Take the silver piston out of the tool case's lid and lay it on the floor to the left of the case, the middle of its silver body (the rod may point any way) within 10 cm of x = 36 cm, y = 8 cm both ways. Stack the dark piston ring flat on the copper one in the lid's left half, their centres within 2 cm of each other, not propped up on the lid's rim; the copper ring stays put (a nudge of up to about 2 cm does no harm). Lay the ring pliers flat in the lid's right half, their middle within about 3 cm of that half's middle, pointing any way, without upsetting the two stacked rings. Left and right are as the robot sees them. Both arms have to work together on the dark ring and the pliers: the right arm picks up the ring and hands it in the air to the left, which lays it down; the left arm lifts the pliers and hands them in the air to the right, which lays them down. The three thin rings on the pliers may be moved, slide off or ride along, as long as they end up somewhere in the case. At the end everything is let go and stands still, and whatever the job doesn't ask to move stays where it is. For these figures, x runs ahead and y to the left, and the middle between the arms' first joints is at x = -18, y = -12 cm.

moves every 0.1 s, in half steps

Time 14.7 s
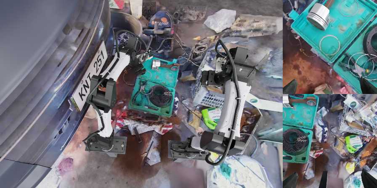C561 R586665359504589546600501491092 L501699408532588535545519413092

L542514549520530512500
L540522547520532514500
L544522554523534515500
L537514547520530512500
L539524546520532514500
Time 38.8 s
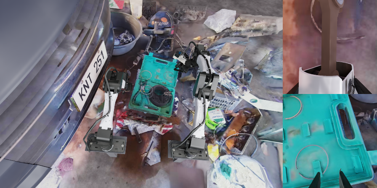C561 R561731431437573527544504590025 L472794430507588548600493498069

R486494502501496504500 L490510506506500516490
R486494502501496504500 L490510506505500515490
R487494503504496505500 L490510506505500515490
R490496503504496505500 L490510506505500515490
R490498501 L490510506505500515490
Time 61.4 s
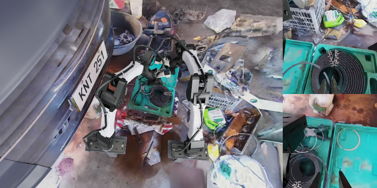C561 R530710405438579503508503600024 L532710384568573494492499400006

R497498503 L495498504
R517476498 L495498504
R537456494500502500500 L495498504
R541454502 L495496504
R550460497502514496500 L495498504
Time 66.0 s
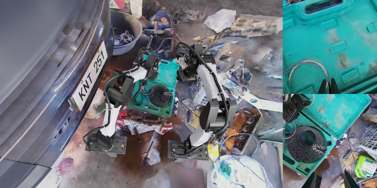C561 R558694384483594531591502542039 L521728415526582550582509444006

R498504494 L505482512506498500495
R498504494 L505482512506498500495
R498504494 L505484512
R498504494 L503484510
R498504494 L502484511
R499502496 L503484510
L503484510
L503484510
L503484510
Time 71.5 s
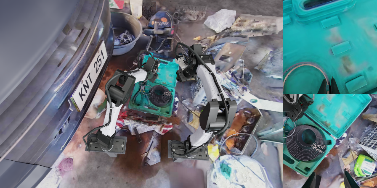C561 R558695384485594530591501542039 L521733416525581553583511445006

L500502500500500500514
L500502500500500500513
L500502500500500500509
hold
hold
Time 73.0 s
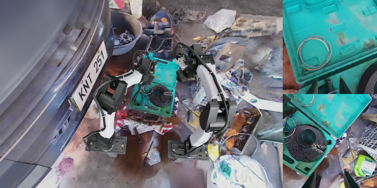C561 R558695384485594530591501542039 L513723402523584550582510444029

L452452441509492492500
L449454444511492491500
L448460442509492492500
L448466439509492492500
L451466442509492492500
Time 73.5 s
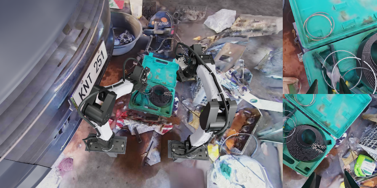C561 R558695384485594530591501542039 L502721388523582552584510447029

L451468442509492492500
L453470445509492492500
L458472451508492493500
L469472464508494493500
L477480470506494495500
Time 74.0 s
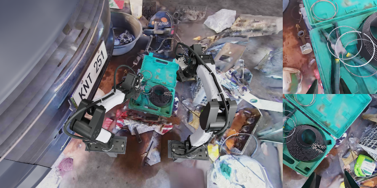C561 R558695384485594530591501542039 L493719377523581555586510449029

L482488470503496495500
L486492475503496495500
L489490481503496495500
L491488484503496495500
L494486487506496495500
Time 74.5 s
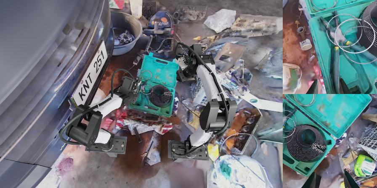C561 R558695384485594530591501542039 L490721372522581554586510449029

L494486487506496495500
L494486487506496495500
L498484491506496495500
L500482497506496495500
L503480500506496495500
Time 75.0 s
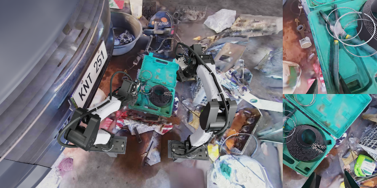C561 R558695384485594530591501542039 L489722370522581554586510450029

L504480502506496495500
L504480502506498495500
L503480503506498495500
L504480502506498495500
L503480500506498495500
L503480500506498495500
L503478503506498495500
L503478503506498495500
L503478503506496495500
L503478503506496495500
L503478503506496495500
L508492503504490499500
L515504505503484503500
L512506505501486504500
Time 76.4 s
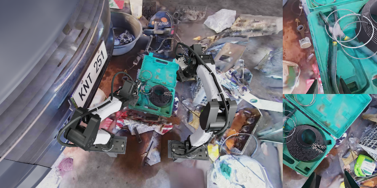C561 R558695384485594530591501542039 L490723369521581554587509452029

L505514506500486506500
L502510509504486505500
L505510509503488503500
L501510504501492504500
L498510504501494504500
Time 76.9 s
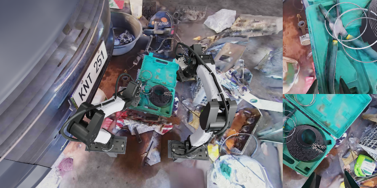C561 R558695384485594530591501542039 L491727370516582555589511457029

L500510503
L498516501
L499520498
L499516498
L499508498
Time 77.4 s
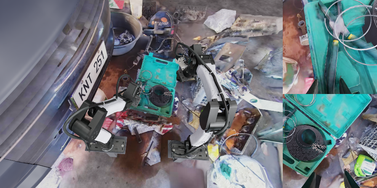C561 R558695384485594530591501542039 L491729370516582555590512457029

L499504498
hold
hold
L500500500501498502470
L500502500501498502470
L496500501501496502488
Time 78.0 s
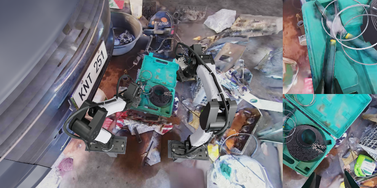C561 R558695384485594530591501542039 L492729370516582555589511457013

L494500502501496502488
L496500501501496502488
L497478505
L499456508
R474504491498502507500 L499434511
R448508482495504515500 L500418513507496499490
R427510476495506522500 L503410519510496497490
R415506475495510528500 L506402526516496494490
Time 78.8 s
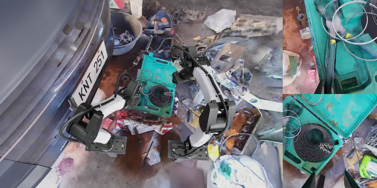C561 R550697381481594528590506543039 L490725367512587548589512456013

R414506473493512532500 L512400532519498492490
R413504472492514533500 L512394532519498492490
R412506470492514533500 L512390529517500496490
R410506469490514532500 L513386531517500496490
R412506470489514533500 L513382534520500496490
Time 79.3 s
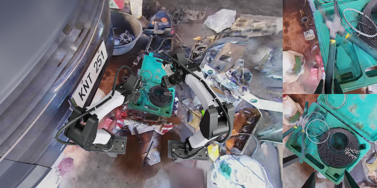C561 R533699375467591527590521539039 L490713368511587548589513456013

R418506472489514530500 L512386532521500497490
R431504475488514529500 L509396529520500499490
R442502478490512525500 L508404525519502497490
R459498485493510519500 L510420521517502498490
R466498487493508516500 L507442515516502497490
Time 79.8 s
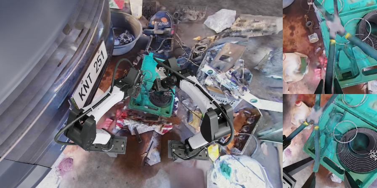C561 R521701371458587525588534533039 L490704370509586550589516457013

R470498489495508515500 L503458510516502497490
R470498489495506515500 L501466507515502495490
R472498489495504512500 L500470506515502495490
R475498492495504512500 L497478500511500498490
R475496492496504511500 L496482498510500499490
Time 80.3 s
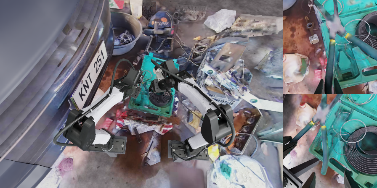C561 R517701369454585525587538530039 L490703370510585552589516457013

R475496492496504511500 L497482500511500498490
R476496494496502511500 L498480501511500498490
R483496496497502508500 L500474503511500498490
R489496496497502508500 L501472504511500498490
R490496498498502507500 L502472506513500497490
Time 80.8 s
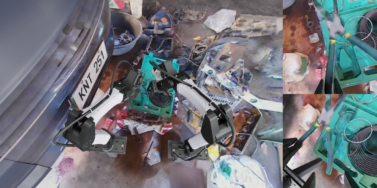C561 R515702368452584525587541528039 L490705369509585552589517457013

R492496499498500507500 L502472506512500495490
R492496499 L501470504510500497490
R492494499 L502470506510500497490
R493494501 L502470506510500497490
R494496500 L502470506510500497490
R493496501 L502470506510500497490
R494496500 L502470506510500497490
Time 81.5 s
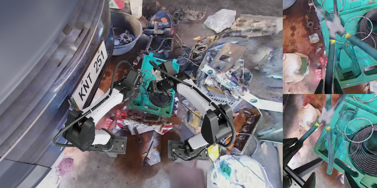C561 R514702368452584525587541528039 L490705369509585552589517457013

R493494501 L502470506510500497490
R493494501 L502472506510500497490
R493494501 L502478506509500498490
R493494501 L502484506
R493494501 L502488506
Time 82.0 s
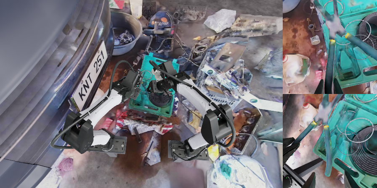C561 R514702368451584524586542528039 L489703369510583554589517458013

R496496501 L502490506
R497498500 L504490505
L504490505
L503492503
L503492503
L503492503
L503492503
L503492503
L503492503
L501494504
L501494504
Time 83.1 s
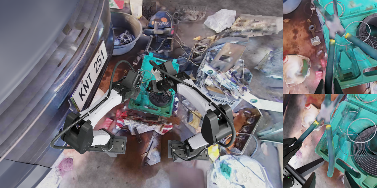C561 R513701368450583524585544528039 L490702369510583555589517458013

L501494504
L500496503
L500496503
L500496503
L500496503
L501496502
L501496502
L500496503
L500496503
L501496502
R494512508 L501496502
R488524513502500499500 L500496503
R486534515502500499500 L500496503
R490536506 L501496502
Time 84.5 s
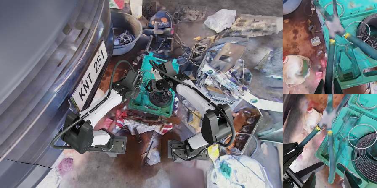C561 R512702370448581528584544530039 L490702369510582556589518458012

R491540502495498494500 L501496502
R491538505496498493500 L500496503
R491538508498498494500 L500496503
R491540508496498493500 L500496503
R492538507496500493500 L501496502
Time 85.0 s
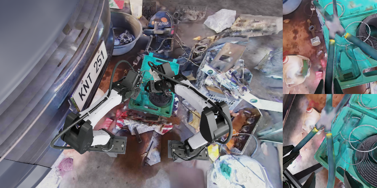C561 R510705371447580527584545531039 L490702369510582556589518458012

R492538507496500493500 L500496503
R494534505498500494500 L501496502
R497532503496500493500 L501496502
R498528501496500493500 L501496502
R498526501496500493500 L500496503
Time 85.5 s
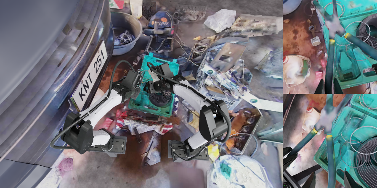C561 R509707372447580527584545531039 L490702369510582556589518458012

R500524503496500493500 L500496503
R498524501496500493500 L501496502
R500524503496500493500 L501496502
R498524501496500493500 L501496502
R498524501496500493500 L500496503
R500522503496500493500 L501496502
R500522503496500493500 L501496502
R500522503496500493500 L500496503
R500522503496500493500 L501496502
R500522503496500493500 L501496502
R501516502 L501496502
R501506502 L501496502
L500496503
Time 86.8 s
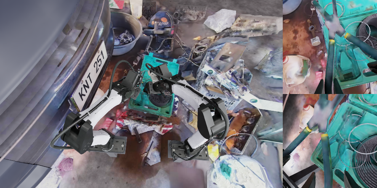C561 R509710372449582526585543530039 L490702369510582556589518458012

L501496502
L501496502
R498498501500500500461 L501496502
R498498501501500502461 L501496502
R498498501501500502485 L501496502
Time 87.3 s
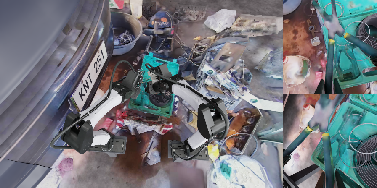C561 R509710371449582525585543531013 L490702369510582556589517457012

R500500503502500499489 L500496503
R503498503502500499489 L500496503
R501498504502500499488 L500496503
L500496503
L500496503
L500496503
L500496503
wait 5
L503502500499502498520
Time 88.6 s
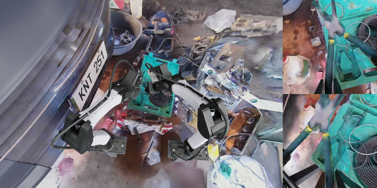C561 R509709372449582526585543531013 L490701370510582556589518458014

L503502500499502498520
L503504497497502500515
R493486501504498507490 L495524488493502504500
R492480499505498509490 L494532484490502506500
R490482498504498507490 L494532484490502506500
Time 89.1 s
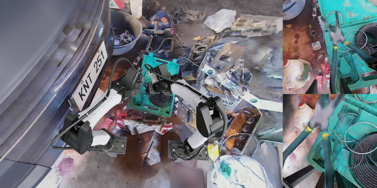C561 R510712372453584526587540529013 L491698372512579560589517458031

R492482497502498509490 L485508468488502505500
R493482495502498509490 L477484451488500505500
R492482497502498509490 L482482457491500502500
R492482497502498509490 L464486473489502493500
R492482497502498509490 L441506477482502492500
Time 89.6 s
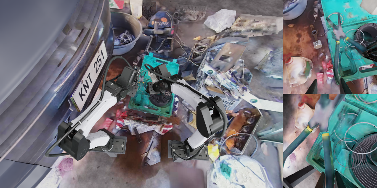C561 R510712372453584526587540529013 L485690367513580559590515460031

R492482497502498509490 L427510476478504487500
R513492515501506507490 L435504477477510483500
R534502534500516506490 L441504477477516480500
R534504531500516506490 L469514479480518483500
R544516539495520504490 L502522480484520487500
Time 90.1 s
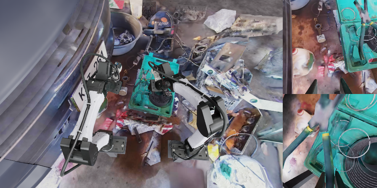C561 R514711377453583530588541525013 L469685367517582555593505463031

R549528542491522502490 L520528480485520492500
R560538551489526502490 L516532481485514495500
R545530540491522502490 L510534484486510496500
R542520546494522502490 L507536484486506496500
R546516553495524504490 L505536485485506497500
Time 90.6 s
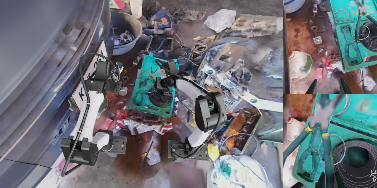C561 R524718384458585532590541511013 L470684366522581554591504458031

R556520565497528503490 L504536483485504497500
R547512555498524504490 L504536483485504497500
R547510555498522501490 L505536485485504497500
R549510561498524501490 L504536483485504497500
R560516570498528501490 L504536483485504497500
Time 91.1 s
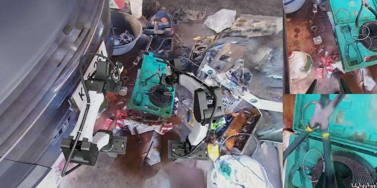C561 R534722394462586535591542496013 L470684366522581554591504458031

R550514555498524501490 L505536485485504497500
R550516555497524500490 L505536485485504497500
R551518559500522500490 L504536483485504497500
R553520562500522500490 L504536483485504497500
R551520554499522498490 L505536485485504497500
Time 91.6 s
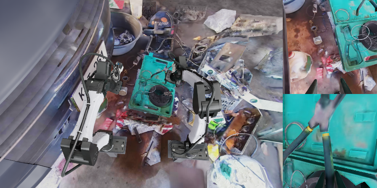C561 R544728403467587538589541483013 L470684366522581554591504458031

R541520544500516500490 L505536485485504497500
R529516541503510500490 L504536483485504497500
R526516536503506500490 L504536483485504497500
R523514530 L505536485485504497500
R521510527 L505536485485504497500
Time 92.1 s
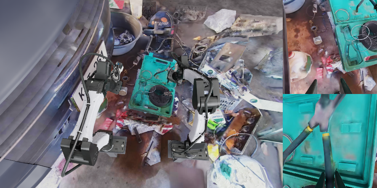C561 R548733408469587538589541478013 L470684366522581554591504458031

R516506525 L504536483485504497500
R515504527 L504536483485504497500
R514506525 L505536485485504497500
R514506525503502500490 L505536485485504497500
R513504521 L504536483485504497500
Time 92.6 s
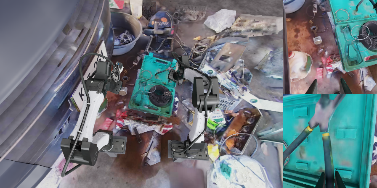C561 R550735410470587539589540478013 L470684366522581554591504458031

R508498519 L504536483485504497500
R509496516 L504536483485504497500
R507496515 L505536485485504497500
R507496515 L505536485485504497500
R506498513 L504534486487504498500
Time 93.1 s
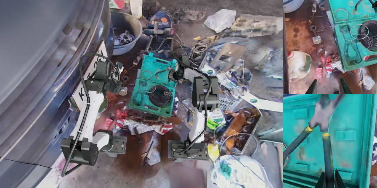C561 R550735411470587539589540478013 L471684366522581554591503458031

R506498513 L502534487487504498500
R506496513 L502534487486502499500
R506496513 L502534487487502500500
R506498513 L502534487487502500500
R507498515 L502534487487502500500
R506498513 L502534487487502500500
R506498513 L502534487487502500500
R506498513 L502534487487502500500
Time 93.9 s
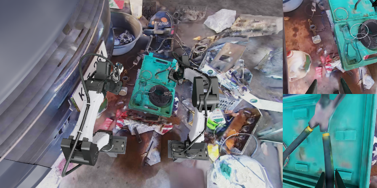C561 R550735411470587539589540478013 L470685365523582552591502458031

R507496515 L502528490489502499500
R506496513 L503520495493502498500
R506498510 L505514496
R505498509 L502512496
R505498509 L502510496
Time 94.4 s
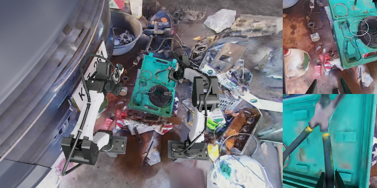C561 R551735411470587539589541478013 L471687365523583550590501457031

R505498509 L502510496
R505498509 L502510496
R505498509 L502510496
R504498507 L500510497
R501498504 L502510496
L502510496
L500510497
L502510496
L502510496
R500512503 L500510497
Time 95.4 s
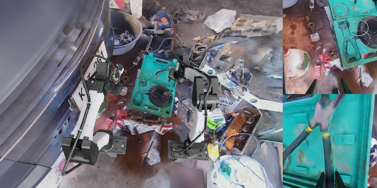C561 R551735413470587540589541478013 L471687365523583550590501457031

R500522506497500500490 L500512497
R500528503 L502510496
R500528500 L500510497
R500520500 L500510497
R500518500 L500510497
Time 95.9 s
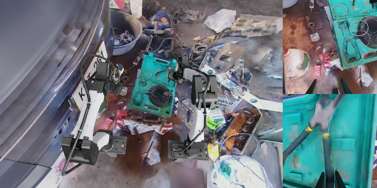C561 R551739414470587540589541478013 L471687365523583550590501457031

R499520496 L500510497
R499524493 L502510496
R498522489 L500510497
R498520486 L502508499
R500518484 L500506500
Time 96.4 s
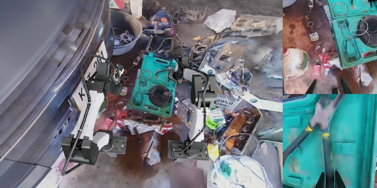C561 R551740415470586541589541478013 L471688364523584549590500457031

R500518484 L500504500
R500518484 L500504500
R500516484 L500504500
R500516484 L500504500
R500516484 L500504500
R500516484 L500504500
R500516484
R500516484
R498514486
R498510489
R498506494
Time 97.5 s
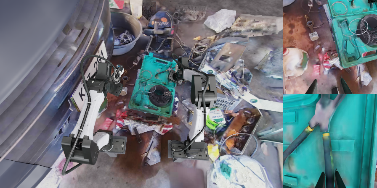C561 R551742414470587539589541478013 L471688364524584549590500457031

R499504496
R499504496
R499504496
R499504496
R499504496
R499504496
R499502496
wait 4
R500500500499500498514
R500500500499500498514
R501500502502502499512
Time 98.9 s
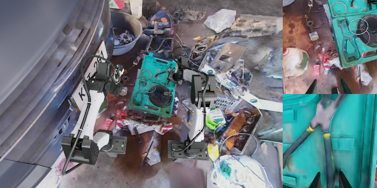C561 R551742414470587539589541477025 L471688364524584549590500457031

hold
hold
R503502495
R506476495
R509448495
